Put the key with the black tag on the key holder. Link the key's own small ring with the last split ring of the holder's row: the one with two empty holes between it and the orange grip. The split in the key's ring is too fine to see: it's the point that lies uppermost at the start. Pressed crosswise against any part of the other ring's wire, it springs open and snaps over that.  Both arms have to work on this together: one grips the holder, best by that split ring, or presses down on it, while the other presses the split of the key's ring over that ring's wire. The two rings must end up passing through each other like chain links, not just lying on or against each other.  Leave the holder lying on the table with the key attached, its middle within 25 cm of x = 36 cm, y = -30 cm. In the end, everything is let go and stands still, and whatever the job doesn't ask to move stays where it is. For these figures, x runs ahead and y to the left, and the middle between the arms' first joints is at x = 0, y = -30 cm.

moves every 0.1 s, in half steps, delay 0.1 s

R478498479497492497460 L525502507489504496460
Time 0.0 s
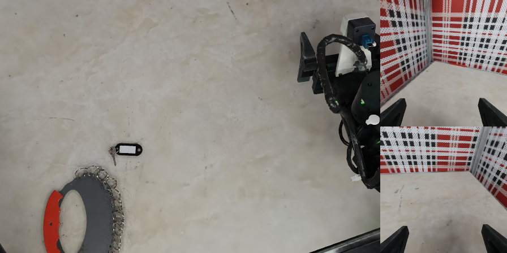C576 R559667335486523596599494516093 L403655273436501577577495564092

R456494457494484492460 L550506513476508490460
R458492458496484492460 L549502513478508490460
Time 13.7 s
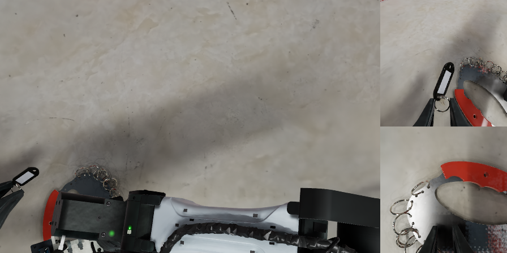C576 R460691248455588486469499595021 L429676269557551564578492438021

R512508496 L502464505530512493490
R512508496 L506462508525510496490
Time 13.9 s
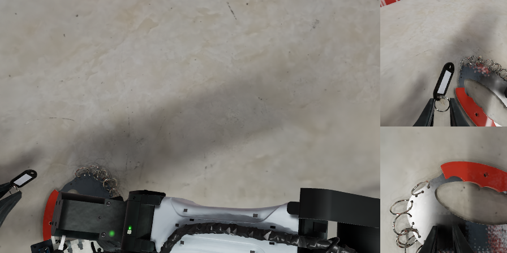C576 R460691248455588486469499595021 L428677269558549565577493436021

R512508496 L507460511520508497490
R512508496 L507460511518508496490
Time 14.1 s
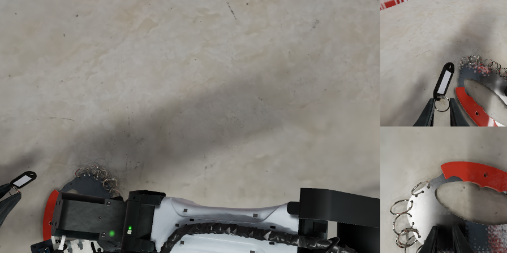C576 R460691248455588486469499595021 L428677269559548565576494435021

R512508496 L507460511518506496490
R512508496 L506460513518506496490
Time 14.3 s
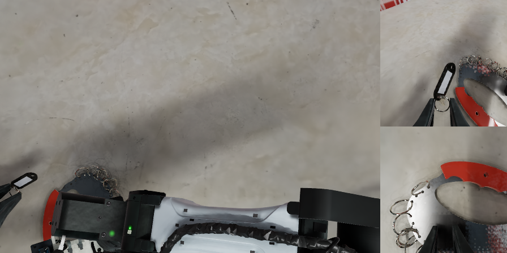C576 R460691248455588486469499595021 L429676269560547565575495435021

R512508496 L502464513517504495490
R512508496 L500468511513504498490
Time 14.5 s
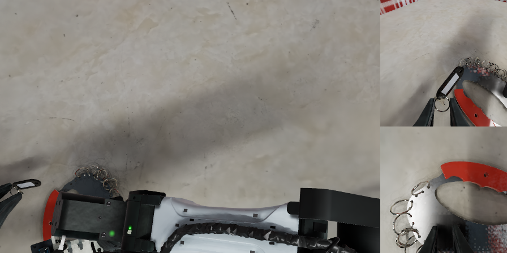C576 R460691248455588486469499595021 L429675269561544566575495434021

R512508496 L499476508509502499490
R512508496 L501486504
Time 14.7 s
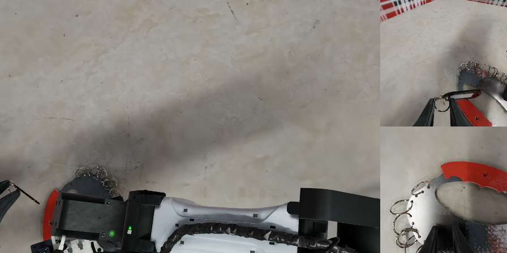C576 R460691248455588486469499595021 L429672270562542567574498433021

R512508496 L502496501
R512508496
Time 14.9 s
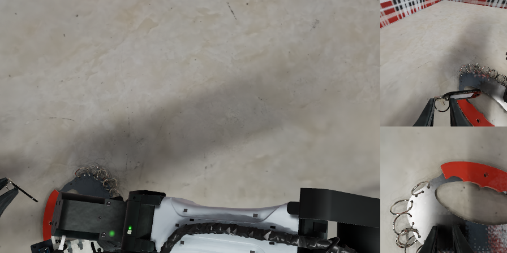C576 R460691248455588486469499595021 L429672270562541567574498433021

R512508496
R512508496 L501504498
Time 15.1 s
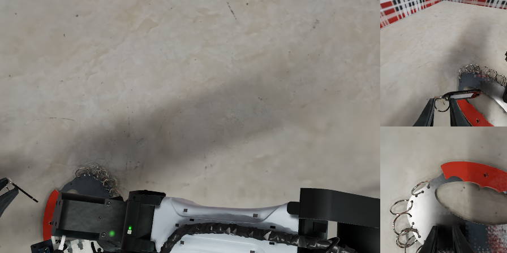C576 R460691248455588486469499595021 L429672270562541567574498433021

R512508496
R512508496
R512508496
R512508496
R512508496
R512508496
R512508496
R512508496
R512508496
R512508496
R512508496
R512508496 L524504510
R512508496 L550504522
R512508496 L571506533502500501490
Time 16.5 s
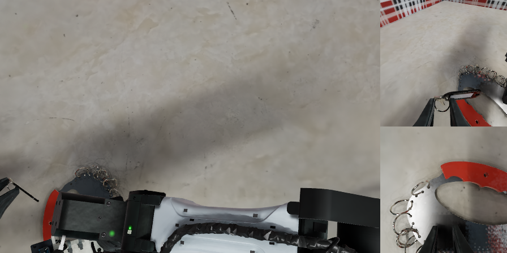C576 R460691248455588486469499595021 L433672271563541566573496432021

R512508496 L569506545504496501490
R512508496 L546504550506492502490
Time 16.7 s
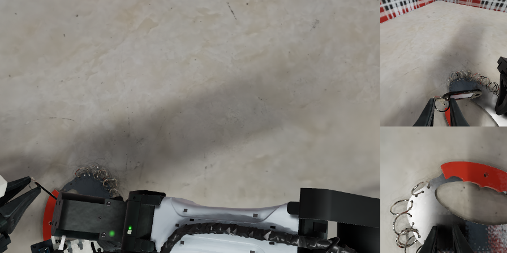C576 R460691248455588486469499595021 L442673272566541563571494430021

R512508496 L538510554509488503490
R512508496 L532512554511488504490
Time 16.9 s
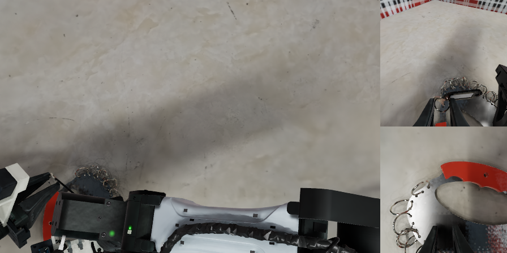C576 R460691248455588486469499595021 L447674274566540563571494430021

R512508496 L530520549509488503490
R512508496 L516514544509488505490
